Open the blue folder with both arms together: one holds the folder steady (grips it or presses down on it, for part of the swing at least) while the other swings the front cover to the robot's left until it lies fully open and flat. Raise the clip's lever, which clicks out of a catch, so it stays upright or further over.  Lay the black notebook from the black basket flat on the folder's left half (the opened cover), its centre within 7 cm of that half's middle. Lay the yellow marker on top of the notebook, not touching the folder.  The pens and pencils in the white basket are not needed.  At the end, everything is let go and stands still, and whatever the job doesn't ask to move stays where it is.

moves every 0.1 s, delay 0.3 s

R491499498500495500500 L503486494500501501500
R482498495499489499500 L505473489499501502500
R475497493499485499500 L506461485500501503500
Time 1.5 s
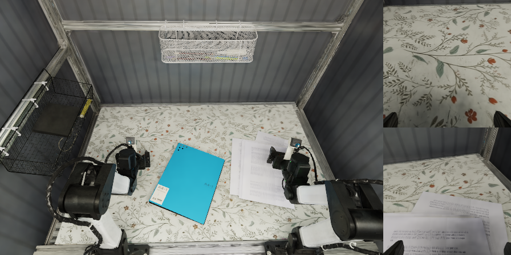C551 R599692375516534593598503482096 L436705381489548587599506510095

R468495491499481498500 L517469480498504508500
R462496490499478498500 L525489474493507513500
R466499490498480499500 L523507476490507514500
R464502487498479499500 L520511472490507517500
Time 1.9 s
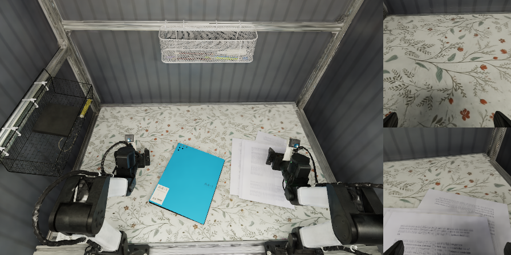C551 R595691374508535594600502491096 L438693379490544589599506508095

R461503484497477499500 L520508470492507519500
R467503486498480499500 L514503476495505516500
R465502483498478498494 L515500476496506518500
R461503480498476498494 L515501473496506520500
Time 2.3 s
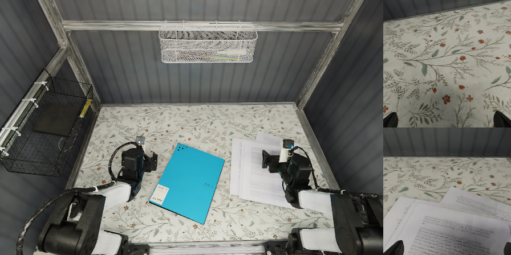C551 R585691371490536593599501510096 L449694371494551586598519496095

R454504475498473498492 L519501467495508523500
R452505473498471498495 L519500465496509524500
R452507472497471498493 L512501466497508526500
R453508471497471498495 L508503466497508527500
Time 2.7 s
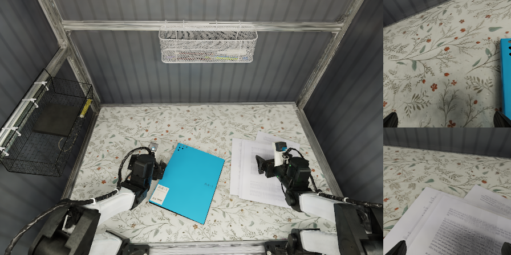C551 R576690366472537589595499530089 L459693364496552585593534483095

R453507469497470498493 L505503467498508527500
R454507468497470499495 L504502468499508527500
R454505468497470499493 L502501468500508527500
R454504469498470499495 L500501469501508527500
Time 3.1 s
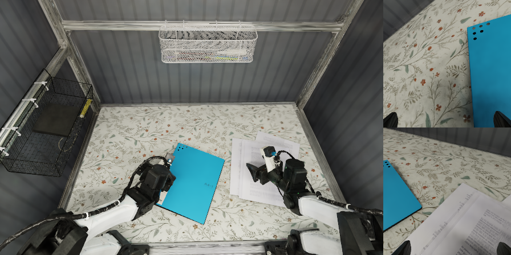C551 R562692359450540577584498555080 L468692354498552585580552470095

R454502470498471499493 L498500471502508527500
R454500473498471499495 L496499472503508527500
R455501473498471499493 L495499473504508527500
R457502472498471499495 L495498474505508527500
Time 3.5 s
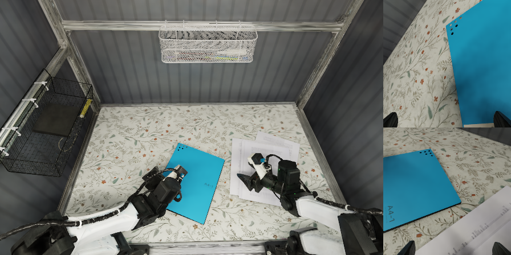C551 R549694350432543559565499576072 L474691344500551586562568460095

R470501478498479500500 L494497476507508527500
R483499485499487500500 L494495478508509526500
R492498492499493501500 L494494479509509526500
R494497495499495501500 L493493480509509525500
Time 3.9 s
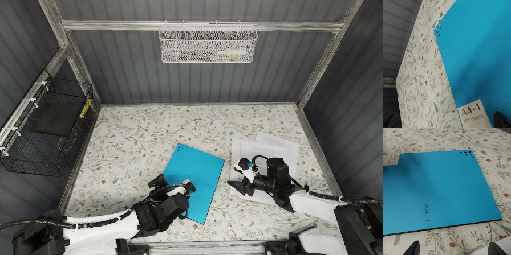C551 R537695344420546539543499590065 L478691334502548588539580455095

R494496496499496501500 L491493488508505520500
R494497496499496501500 L491493491509504518500
R496498496499497501500 L493492492509504517500
R498499497 L495491491509505517500
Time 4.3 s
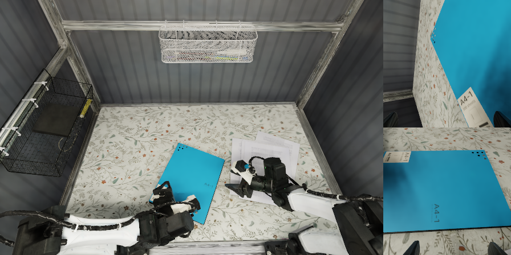C551 R536696343419546536541499591065 L480691327507544590516588456095

R499500498 L494491495508503513500
L494490497508502511500
L495489497508502511500
L497489495508503511500
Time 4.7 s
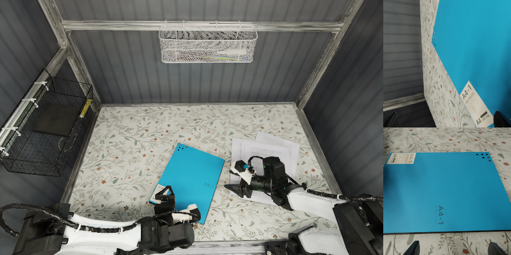C551 R535695342418546534538501592065 L480691324508541591503591459095

L497489495508504512500
L497489495509503511500
L495490498508502509500
L495491500507500507500
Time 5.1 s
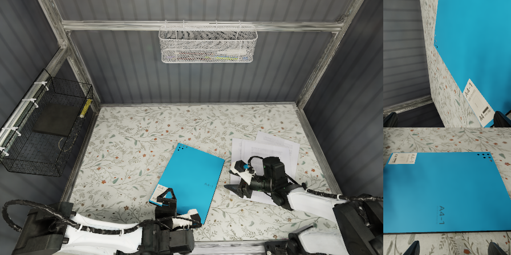C551 R535695341418546534538501592065 L481690321510539592494592462095

L494490503506498504500
L494491503506498504500
L495491503506498503500
L495491503505498503500
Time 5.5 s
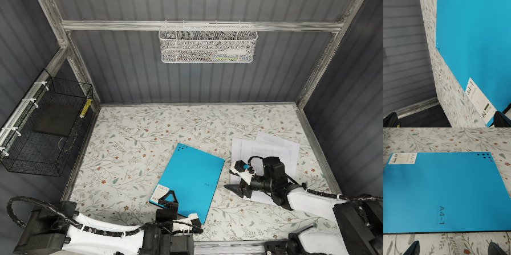C551 R535695341418546534538501592065 L481690320511537592489593464095

L497492502504499502500
L498494501503499501500
L498497501
hold
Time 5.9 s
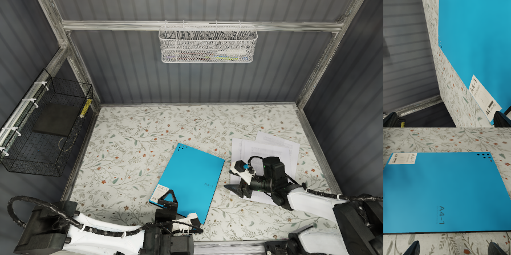C551 R535695341418546534538501592065 L480688320509534593487593467095

hold
hold
hold
R498507501 L503512496500503500500
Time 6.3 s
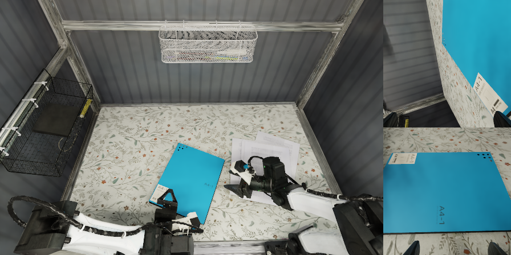C551 R535695341418546534538501592065 L480687321509532594487594469095

R497514500501500501500 L507522492500505500500
R496521500 L508532489499507500500
R497523498501501502500 L508532489499507500500
R498516499 L507524492499505497500
R499513501502502502500 L507518496499504496500
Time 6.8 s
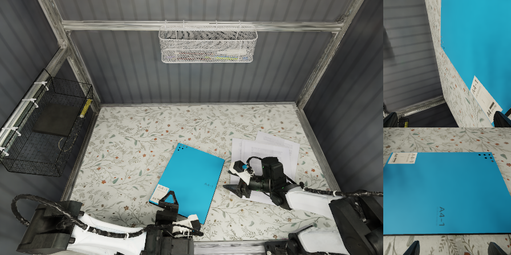C551 R534698342417546532537501593065 L481692319512532594483594470095

R499511502503502502500 L506515500499502496500
R499514500502502502500 L504514502
R501511498 L504511502
R501507500 L501508502
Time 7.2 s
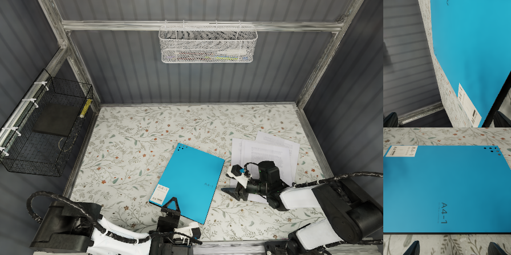C551 R533703342416544532536500593065 L483698317517532593484594470095

R501506501501502501500 L499506501
R501511499 L498506501
R501513497 L497506501
R501513497 L496506501499501503500
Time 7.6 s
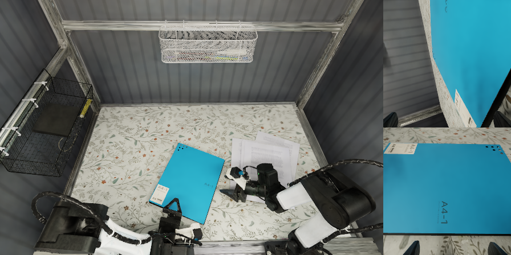C551 R532706342415542533536499593065 L485699317518531593486595471095

R502509498499503501500 L496505501499501503500
R504507498499503501500 L498504500
R504504498499503500500 L501502499
R504503498 L501502499
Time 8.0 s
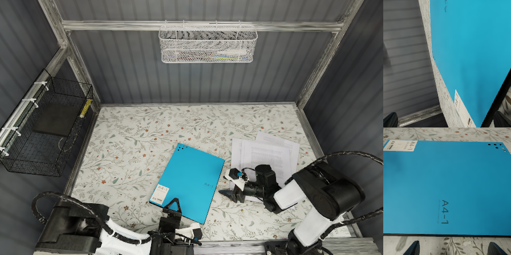C551 R531709341415542532535499594065 L484700317518531593484594471095

R504504497498503500500
R504504497498503500500
R504504498
R502504499
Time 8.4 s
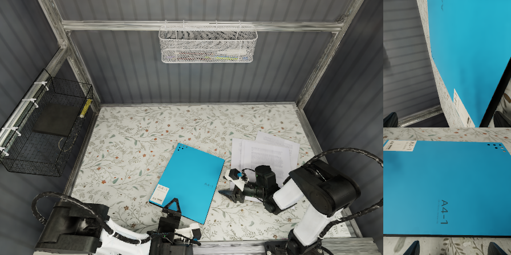C551 R531709341415542533536499593065 L484701317518532593483594471095

R501503500
R501502499
hold
hold
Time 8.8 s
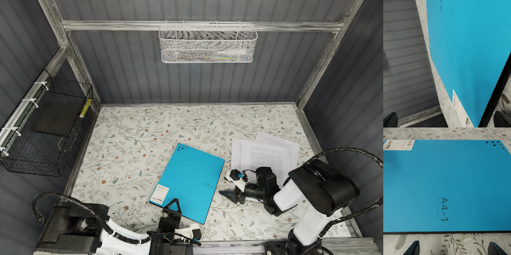C551 R532710341416542534538500593065 L484701317518533593483594470095

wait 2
L502501503
L503502506500502499500
L504503508
L507501508
L511498504500502498500
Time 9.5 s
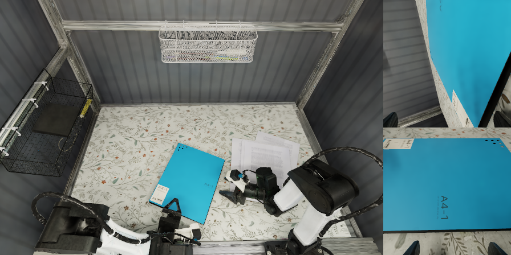C551 R532710341416542534538500592065 L483702318518533593483594470095

L512497504500502498500
L510499505
L508500505
L507501505
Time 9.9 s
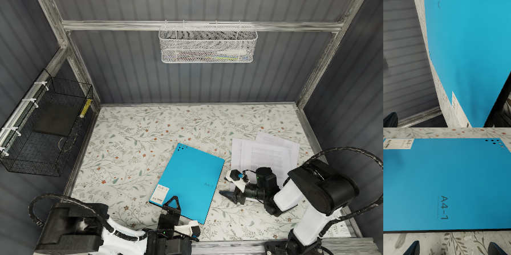C551 R532710341416542534538500592065 L484702320519533593483594470095

L507501506
L506501505
L506500503
L506499500
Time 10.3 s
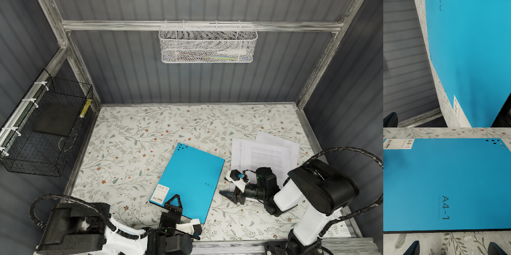C551 R532710341416542534538500592065 L485702322519533593482594470095

L505499500
L504499500
L504499500
L504499501
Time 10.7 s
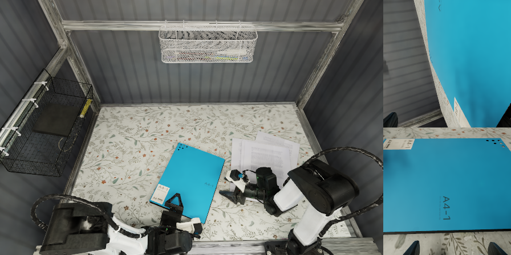C551 R532710341416542534538500592065 L485702323519533592482594470095

L503499501
L502499500
hold
hold
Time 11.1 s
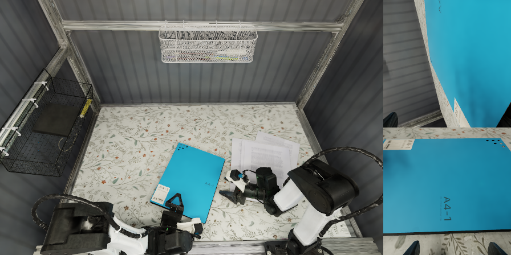C551 R532710341416542534538500592065 L486702323520533592482594470095

L500497500498496493500
L500495499496492487500
L499492499495491485500
L497490500496491484500
L494489500496492485500
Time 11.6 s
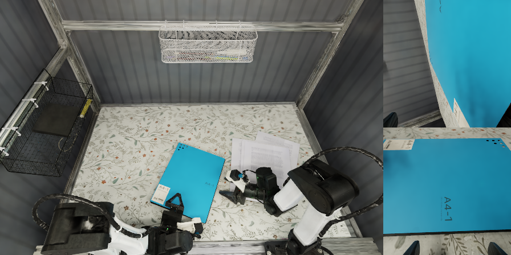C551 R532710341416542534538500592065 L486702323519534592486594468095

L493490500496494487500
L494489501495495487494
L495489502494496487494
L496492501495497491500
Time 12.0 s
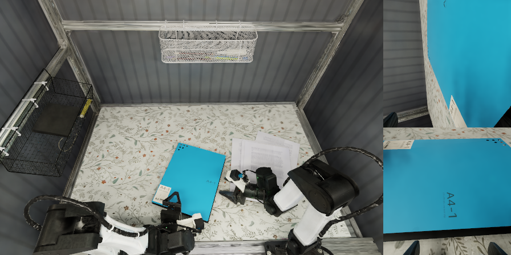C551 R532710341416542534538500592065 L485700323517535592503593464095

L498496500497498495500
hold
hold
hold
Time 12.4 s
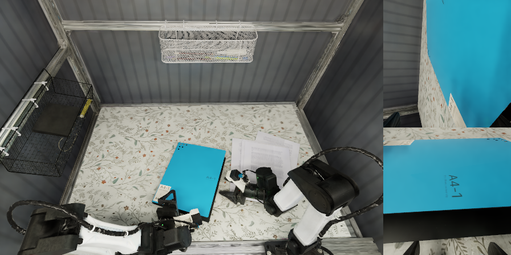C551 R532710341416542534538500592065 L484697323518537591514591460090

L501498500
L501498500
L501498500
hold
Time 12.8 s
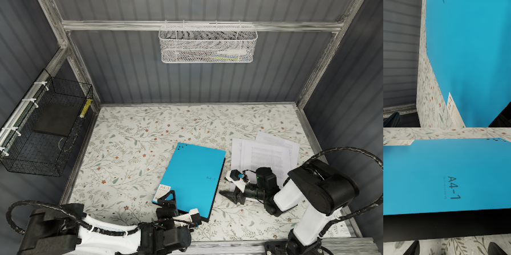C551 R532710341416542534538500592065 L484697323518538591514590460090

hold
hold
hold
R493501506500498500500
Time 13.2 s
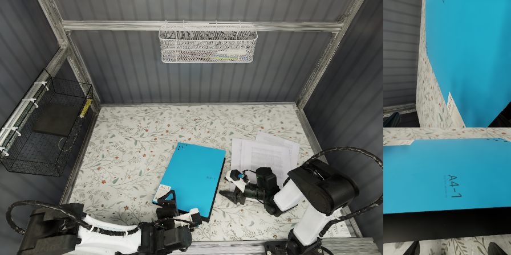C551 R532710341416542534538500592065 L484697323518538591515590459090

R487502511500496500500
R481502516500495500500
R479502518500495500500
R485502511500496500500
R492503505
R498503500
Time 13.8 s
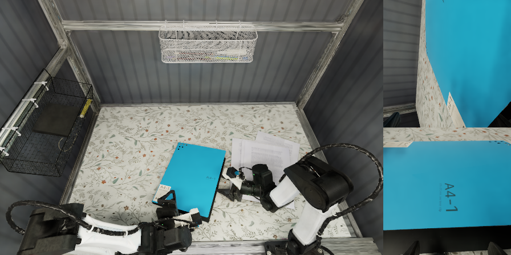C551 R527710345415542532535500594065 L484697323518538591515590459090

R499502500
R499506501
R499511501
R498513502
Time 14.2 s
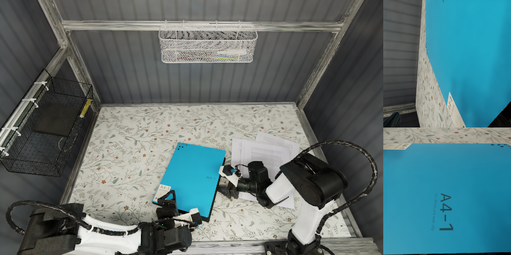C551 R526710346414542530533500594065 L484697323518538591515590459090

R498509504
R497503505503500502500
R500506502500501500500
R502508500497501498500
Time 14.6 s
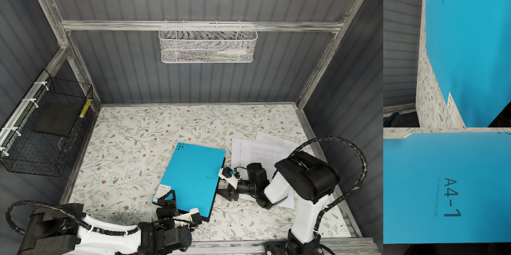C551 R526715345414543529532501595065 L484697323518538591515590459090

R503511499496502497500
R504514498495502496500
R505516497494502496500
R506519496493503495500
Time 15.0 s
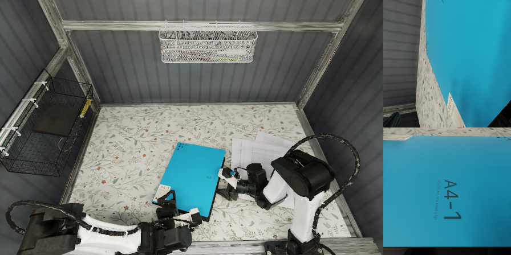C551 R525715346414541529532500595065 L484697323518538591515590459090

R506519496493503495500
R507519496493503495500
R507519496493503494500
R507519496493503494500
R507519496492503494500
R507519496492503494500
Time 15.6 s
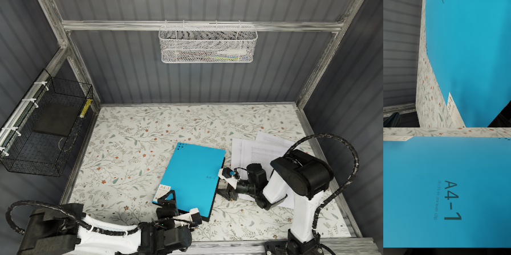C551 R525715346413541529531500595065 L484697323518538591515590459090

R507518496493503494500
R507518496493503494500
R507518496493503494500
R507518495493503494500 L505495504496504495478
R507518496493503494500 L510490508492507490478
R507518495493503494500 L509481509490511485477
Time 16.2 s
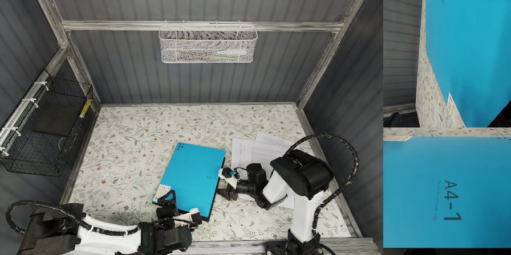C551 R525715346413541529531500595065 L484697323518538591515590459090

R507518495493503494500 L508479505490515484488
R507518495493503494500 L503480500490517484485
R507518495493503494500 L497485498489518486491
R507518495493503494500 L489491497489517488490
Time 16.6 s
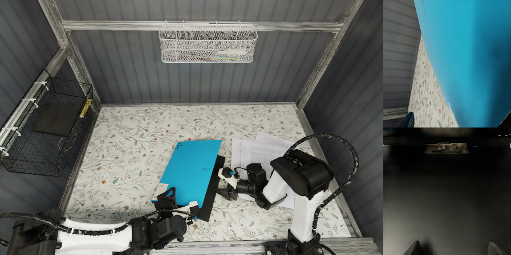C551 R525715346413541529532500595065 L485688327528538588530584454058

R507518494493502495500 L485493496489516487494
R507518494493502495500 L480493495490512486492
R506518494493502495500 L478491495491510484495
R507518494493502495500 L478494495491507484495
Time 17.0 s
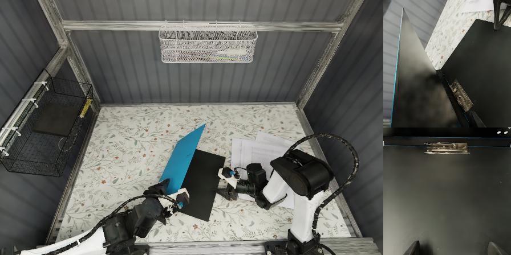C551 R525715346414541529532500595065 L478677331541533585546572449044

R507518494493502495500 L478494495491504482500
R507518494493502495500 L494498491492508487500
R507518494493502495500 L496500492492506485500
R507518494493502494500 L494501495492504483500
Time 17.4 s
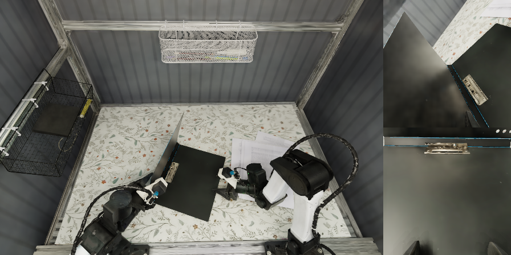C551 R525715346413541529532500595065 L463672335539529588563561452037

R507518494493502494500 L483501499491498480500
R507518494493502494500 L482503501491497479500
R507518494493502494500 L488505500491499477504
R507518494493502495500 L490507500491500476500
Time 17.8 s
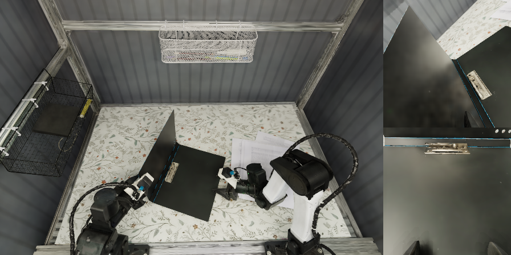C551 R525715346413541529532500595065 L454672336534529589575549455037

R507518494493502495500 L491510501490501475507
R507518494493502494500 L491512503490501475505
R507518494493502494500 L493513503491502474507
R507518494493502494500 L494513503492502474505
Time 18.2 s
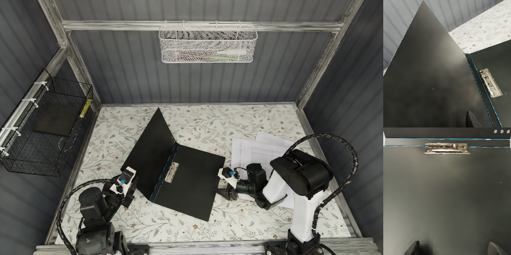C551 R525715346413541529532500595065 L444673337527530592589529464042

R507518494493502494500 L495514503493502474507
R507518494493502494500 L496515503493503474505
R507518494493502494500 L496516503493503474508
R507517494493502494500 L496516503493503473506
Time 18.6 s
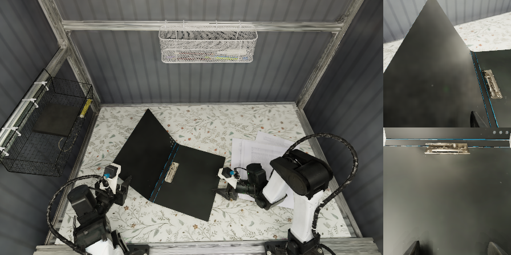C551 R525715346413541529532500595065 L436677339526534591596504471051

R507517494493502495500 L498515502494503473508
R507517494493502495500 L500514502495504473505
R507517494493502495500 L501513502496504473508
R507518494493502494500 L501513502496504473506
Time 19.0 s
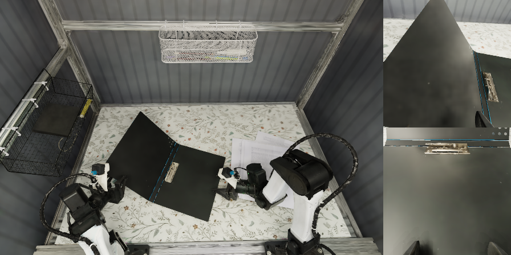C551 R525715346413541529532500595065 L430684341528538588595477479061

R507518494493502494500 L501511502497504473508
R507518494493502494500 L501508503498503473505
R507518494493502494500 L501504504498502473507
R507518494493502494500 L500499504499502474505
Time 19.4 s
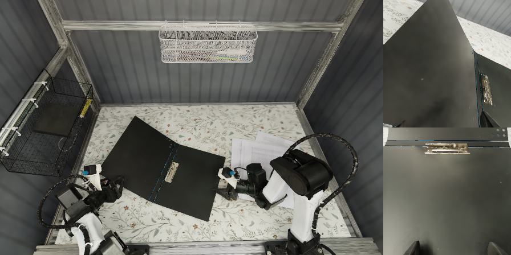C551 R525715346413541529532500595065 L427692342534540585587452488071

R507518494493502494500 L499499504499501474506
R507518494493502494500 L498500504499500474500
R507517494493502495500 L498501504498500473500
R507517494493502495500 L498501503497499473500
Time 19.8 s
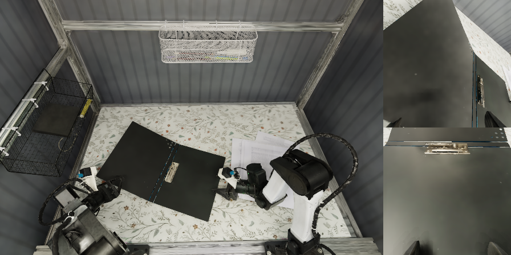C551 R525715346413541529532500595065 L424698343539540583573432498079

R507518494493502494500 L498501503496499474500
R507518494493502494500 L498502503495498475500
R507518494493502494500 L499503503495498474500
R507518494493502494500 L500504502494498474500
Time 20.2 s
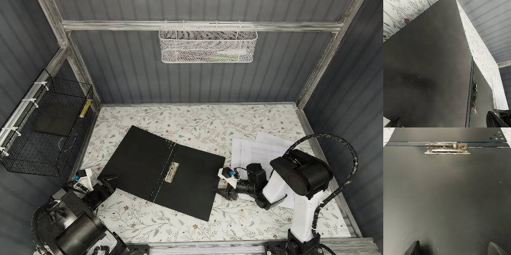C551 R525715346413541529532500595065 L420702345542539582557419509081

R507518494493502494500 L503500500497499479500
R507518494493502494500 L506495498501501485500
R507518494493502494500 L506491491503502488500
R507518494493502494500 L505490487504502489500
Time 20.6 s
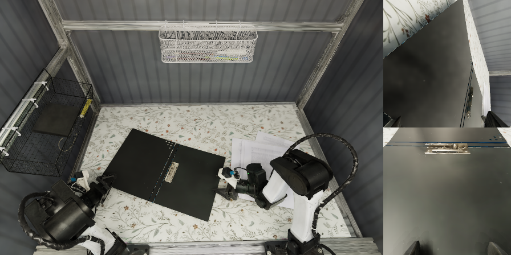C551 R525715346413541529532500595065 L417706347544540580542412520081

R507518494493502494500 L505490485504503490500
R507518494493502494500 L511492487504504490500
R507517494493502494500 L513493488504505490500
R507517494493502495500 L514494487504504489500
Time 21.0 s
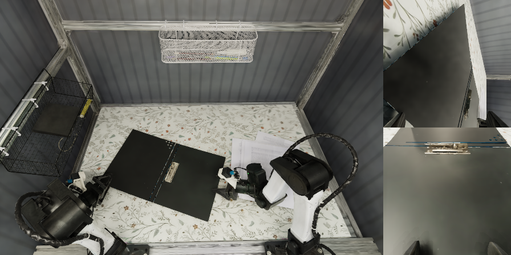C551 R525715346413541529532500595065 L414705345543540581541411522081

R507517494493502495500 L512493487504503489500
R507517494493502495500 L511492487505503489500
R507518494493502494500 L511491487505503489500
R507518494493502494500 L512491490505502489500
